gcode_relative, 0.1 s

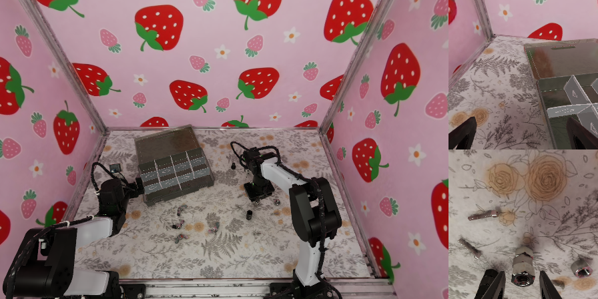R 325 -186 49, -1 0 -100, 32 -95 0, 38. L 383 332 105, 90 20 -39, 21 -98 -2, 95. Camera -106 -53 892, 63 -1 -78, -1 -100 0

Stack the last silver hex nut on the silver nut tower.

T1 G91 G1 X0.2 Y-3.7 Z10.6 A0.0 B0.1 C-0.5 S39.3
